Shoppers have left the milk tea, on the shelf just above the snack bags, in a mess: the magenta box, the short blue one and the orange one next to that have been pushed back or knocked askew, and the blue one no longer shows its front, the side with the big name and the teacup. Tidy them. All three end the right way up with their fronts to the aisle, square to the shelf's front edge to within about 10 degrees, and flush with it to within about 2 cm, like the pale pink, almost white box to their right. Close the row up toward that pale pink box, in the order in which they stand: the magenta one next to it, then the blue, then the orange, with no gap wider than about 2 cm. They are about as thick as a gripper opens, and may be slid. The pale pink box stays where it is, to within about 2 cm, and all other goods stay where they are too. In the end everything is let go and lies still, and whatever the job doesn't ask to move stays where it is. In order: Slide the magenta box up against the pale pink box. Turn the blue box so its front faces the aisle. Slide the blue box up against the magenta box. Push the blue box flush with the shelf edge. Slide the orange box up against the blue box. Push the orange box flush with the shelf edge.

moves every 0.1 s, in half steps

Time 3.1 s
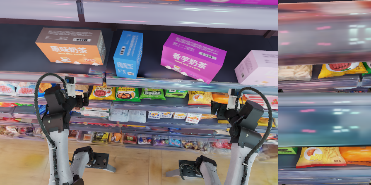C560 R604676332505555584600500494093 L428676344507555583600501491093

R478490496512498499460 L510490497512504499460
R455480490526498498460 L520480494526510498460
R431470488534496499460 L531470489534514495460
R425454490538498499460 L539458489536520493460
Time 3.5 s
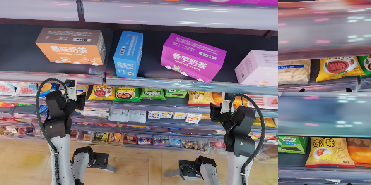C560 R594676329501547588600499500036 L430675343510546588599501488036

R432448498538504501460 L542452492536522493460
R438450503536508503474 L544454492533522491474
R444454505535512505491 L546458492531524491492
R450450504535516505500 L545458490529524492500
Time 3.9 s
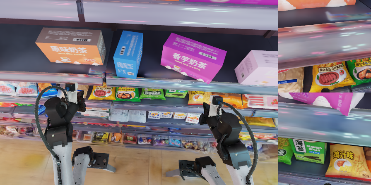C560 R578671327493534594600497509000 L435669340519531593598501479000

R450442506537518507500 L547452490531524489500
R453438508539520507500 L549450490531524489500
R453438510539520509500 L547450490531524489500
R479452512529520510500 L534460493523518492500
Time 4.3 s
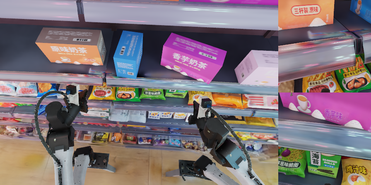C560 R565665327490519598599495511000 L441663339530517594595501470000

R477452512529520510500 L534460493523518490500
R467448511531516511500 L538458493523520490500
R439444509533508509500 L543454490527522488500
R458456508527508508500 L533462491521518490500
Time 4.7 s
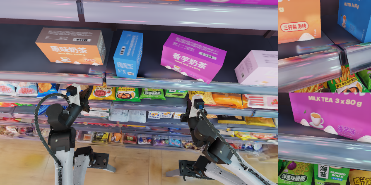C560 R558661328492509599600496508000 L445659339537507593593500463000

R461452509519508508500 L532460493513518493500
R454450508513506509500 L534458493508518495500
R434440508511502509500 L542456494504520498500
R454444506509504511500 L532460495504516500500
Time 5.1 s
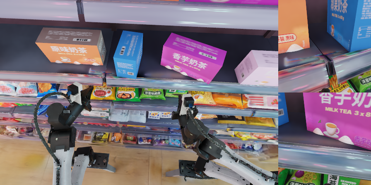C560 R548658330492504600600495508000 L450655338545502589589500455000

R456448508507504509500 L530462495504516500500
R453448508507502509500 L530466497502516498500
R435438510507500511500 L538464499500520498500
R423444513507498509500 L542462500500522498500
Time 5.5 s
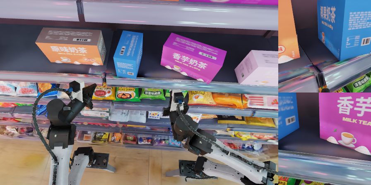C560 R536653333491503600599495509000 L455649339553500585585500447000

R425452514505498508500 L542464500500520500500
R433454516505500510500 L538468501500520500500
R455460510505500510500 L528476498500514500500
R463464509505500510500 L522482498500512500500
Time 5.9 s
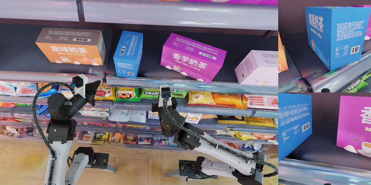C560 R525649336489503599599494511000 L460646340560500580580500440000

R466468507505500508500 L522484496500512498500
R465468509505500508500 L522482496500512498500
R466472507505500508500 L520480496500510500500
R472476506503500508500 L518480496502510500500
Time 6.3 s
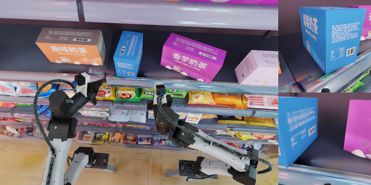C560 R520648338489503599599495511000 L463645341563501578578499437000

R476476504503500508500 L516480495502508500500
R480476504503500508500 L514486495502508500500
R480478502502500506500 L514484495502508500500
R480480502502498506500 L512482495502506500500
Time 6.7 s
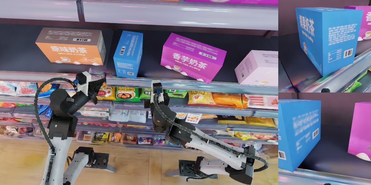C560 R517646339488502599599496512000 L464644341565501576576499435000

R480482502502498506500 L512482495502506500500
R486484501 L509484493
R490484499 L505486494
R492484497 L503488494
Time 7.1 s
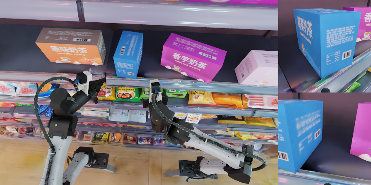C560 R516646339488502599599496512000 L465644341566501575575499434000

R492484497502500506500 L503488494
R494484497502500506500 L503492494
R494484497502500506500 L504496496
R496486498
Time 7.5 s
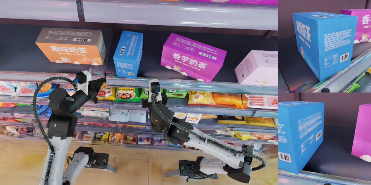C560 R515645339488502599599497512000 L466642340567500575575500433000

R498490500
R500496500
hold
hold
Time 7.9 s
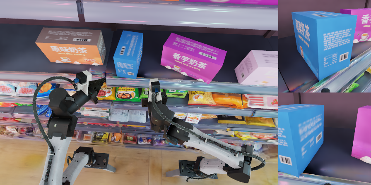C560 R515644339488501599599498512000 L466642340567501574574500433000

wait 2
R506506524500504498500
R514512549500510496500
R522514574499518492500
R528512590501522490500
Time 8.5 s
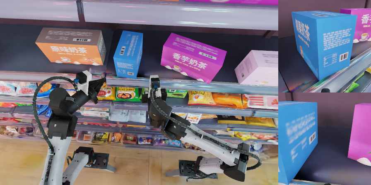C560 R517646346495502600600496505000 L466642340567501574574500433000

R528506590501520490500
R519500561501512494500
R515498561501514494500
R510498569501518494500
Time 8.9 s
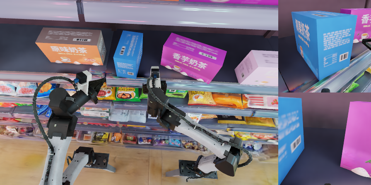C560 R519647357505501600600494495000 L466642340567501574574500433000

R509502588501522492500
R512508569499518490500
R518508567497524490500
R522498566499526492500
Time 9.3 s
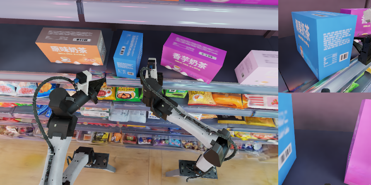C560 R519648369515501599598491485000 L466642340567501574574500433000

R522492572499530492500
R525506560495526488500
R528512550493524489500
R527514540493520489500
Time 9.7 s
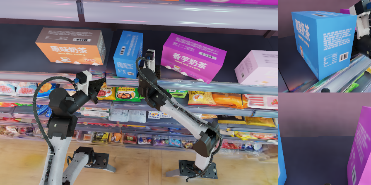C560 R521647378527499596596491473000 L466642340567501574574500433000

R529510536493520491500
R527512534493518489500
R523514530493516489500
R520516526491514489500
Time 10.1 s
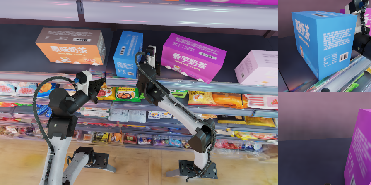C560 R523647382534499594594491466000 L466642340567501574574500433000

R520516524491512491500
R520514524491512491500
R520514524493512491500
R518516523493510491500
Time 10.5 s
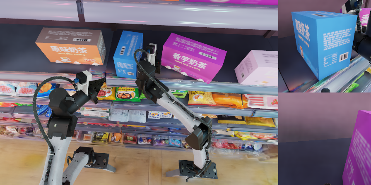C560 R524646385538499592592490462000 L466642340567501574574500433000

R513518517493506491500
R511516513493504493500
R511512509493504493500
R511512509493502493500
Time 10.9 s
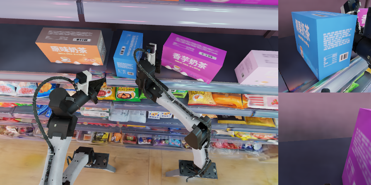C560 R525647385540499592591489461000 L466642340567501574574500433000

R511512509493502493500
R509512509493502493500
R503510508496502494500
R498508504
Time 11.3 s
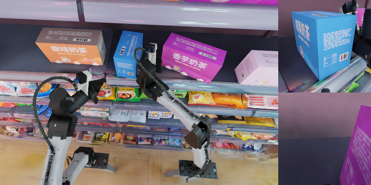C560 R526648387541500591590486460000 L466642340567501574574500433000

R498504500
hold
hold
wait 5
R508498497
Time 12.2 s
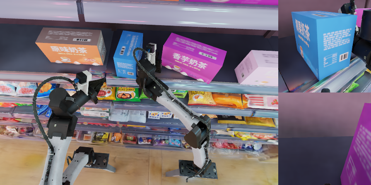C560 R526649387541501591590484460000 L466642340567501574574500433000

R516498497
R520496494
R523488492
R531488481
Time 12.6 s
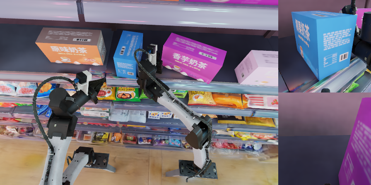C560 R528650386541501591590484459000 L466642340567501574574500433000

R534488469
R540488452500502502500
R542488448
R542486446
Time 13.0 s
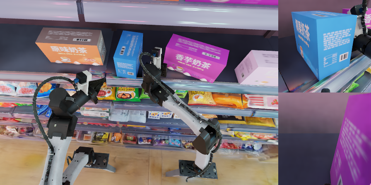C560 R533650381541501591590484460000 L466642340567501574574500433000

R535486459502506502500
R529486463502506502500
R527486466504508504500
R529486463504508504500
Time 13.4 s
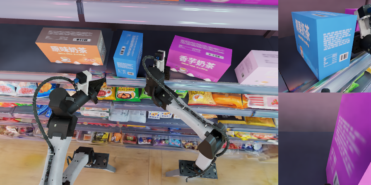C560 R535650377541501591590484460000 L466642340567501574574500433000

R529486463502508502500
R527486468502508502500
R528486470502508502500
R528486470502508502500
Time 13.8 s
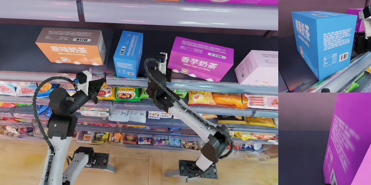C560 R537650374541501591590484459000 L466642340567501574574500433000

R528484470502508502500
R524484474502508502500
R522484478502508502500
R518484480502508502500
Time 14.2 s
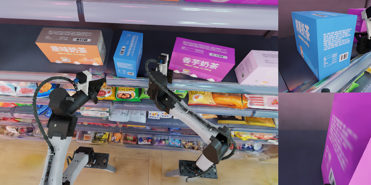C560 R538650373542501591590484459000 L466642340567501574574500433000

R519484482502506502500
R519484482502506502500
R519484482502506502500
R517486485502506502500
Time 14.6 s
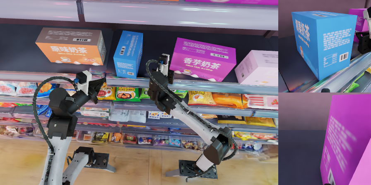C560 R540649371544501590589484457000 L466642340567501574574500433000

R511488491
R504494496
hold
hold
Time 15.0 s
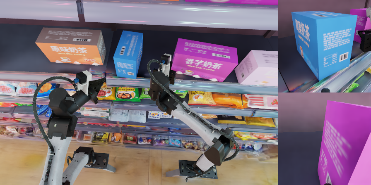C560 R541648370545500589588485455000 L466642340567501574574500433000

hold
R496502502
R496502502
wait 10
R497500530500506502500
R497500560502514504500
R496502573502518504500
R508518570500518502500
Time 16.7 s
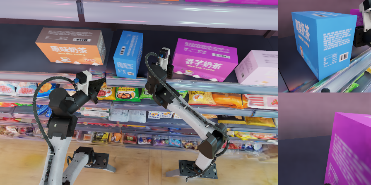C560 R539646377549499587586488451000 L466642340567501574574500433000

R519524557498518500500
R521516534500512502500
R522510518500508502500
R528510498
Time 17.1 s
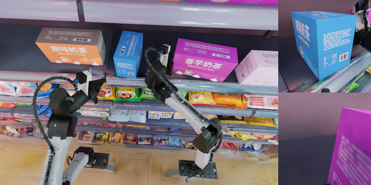C560 R542647382554500584583487446000 L466642340567501574574500433000

R535510487
R551508462
R563496440505502508500
R556486447509504509500
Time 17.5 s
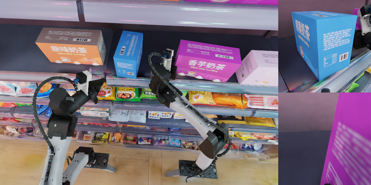C560 R547650376553501585584483448000 L466642340567501574574500433000

R549486444509508509500
R538490447509508509500
R533498443507508509500
R530494455509508509500
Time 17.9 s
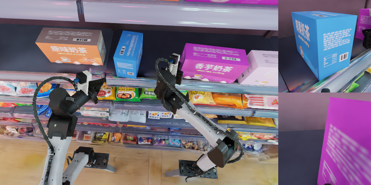C560 R551649369552501585584486448000 L466642340567501574574500433000

R527494460509510507500
R525498462507510507500
R521498462504510506500
R523496464504510506500
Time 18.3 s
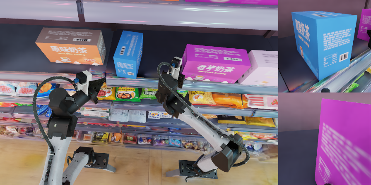C560 R552648365553500585585488448000 L466642340567501574574500433000

R523496466504510506500
R523500468504510504500
R522500470504510504500
R522500470504510504500
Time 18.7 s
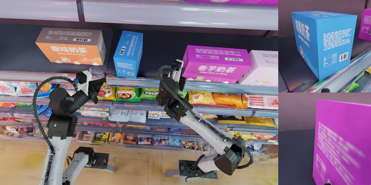C560 R553648361553500585585489448000 L466642340567501574574500433000

R520498474502510504500
R520496480502510504500
R519498484502510504500
R519498488502508504500
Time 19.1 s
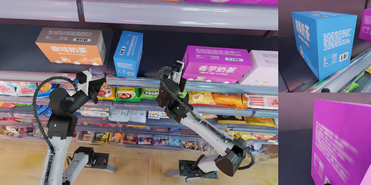C560 R553648360553500585584489447000 L466642340567501574574500433000

R517498489502508504500
R517498489502508504500
R515498491502508502500
R511498493502506502500
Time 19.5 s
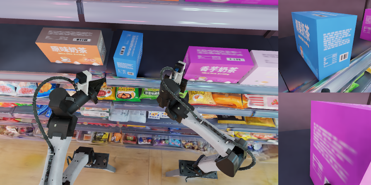C560 R554648359555500583583491445000 L466642340567501574574500433000

R508500497
hold
hold
hold
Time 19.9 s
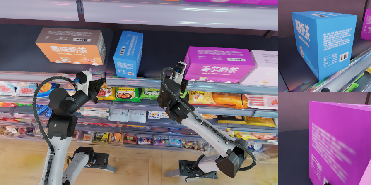C560 R555648358556500583582491444000 L466642340567501574574500433000

R480502502 L500506500
R464502503 L500512500
R455502510500490500500 L501518510
R448500520500480500500 L502526522
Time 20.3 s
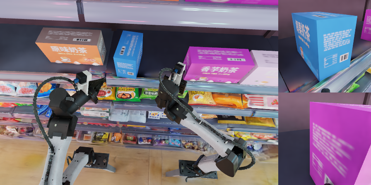C560 R554647357557500582582492443000 L466642341567500574574500433000

R431502536500464502500 L503532540496500498500
R416502545502450504500 L504530550
R400502553502440504500 L505528558494502497500
R390504553502434504500 L505520558
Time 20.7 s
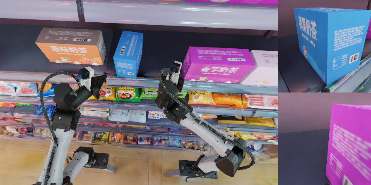C560 R547647361544500590590494456000 L466646349567501574574498433000

R386504554502432506500 L505512556
R386506554501430506500 L506500550
R386506554501430506500 L508488546504502496500
R386502552501430508500 L510482545504502496500
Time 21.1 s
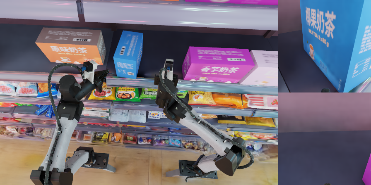C560 R535648366518501598598496482000 L467649358567503574574496433000

R390502551501432508500 L512486547
R388502548499432506500 L514488549
R391504543499434506500 L516492545
R399504537499438506500 L515492539502500496500
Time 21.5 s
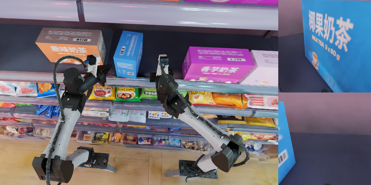C560 R525648372492501600600500508000 L470648365568503573573495432000

R410506530498446504500 L513492533
R429506520498458502500 L506492522
R437506517498464502500 L506492520
R443504515498466502500 L505492518
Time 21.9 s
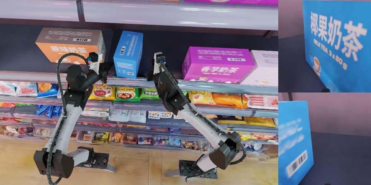C560 R518648374476501597597502524000 L472648369569502573573494432000

R447504516498470502500 L505494518
R449508518498472502500 L505498518
R449510516496472500500 L505498518498500498500
R451510516496472500500 L507496517
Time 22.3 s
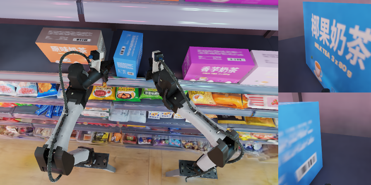C560 R514648376468501595595503532000 L473647371569501573573494431000

R453508516498474500500 L505496516
R461508513498478500500 L505500510
R465510511498482500500 L501502508
R471508508498486500500 L501502506
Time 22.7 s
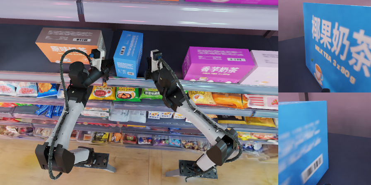C560 R512648377464502593593503536000 L474647372569502572572494431000

R473508508498486500500 L501500506
R475506508498488500500 L498500504
R475506510498488500500 L500500504
R479508508498490500500
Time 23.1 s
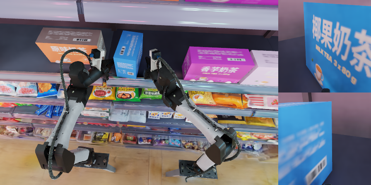C560 R510648377460501592592504539000 L474647373569502573572494431000

R486508505498494500500
R494506501
hold
hold
